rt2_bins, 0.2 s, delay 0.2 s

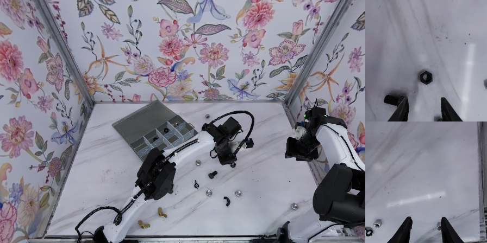R 303 -396 138, 13 0 -99, -26 -97 -3, 41. L 338 -164 73, 10 -43 -89, -99 -15 -4, 44. Camera -124 40 870, 64 0 -76, -1 -100 -1

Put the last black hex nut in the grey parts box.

0 128 128 128 128 128 128 147 128 129 127 128 128 128 136
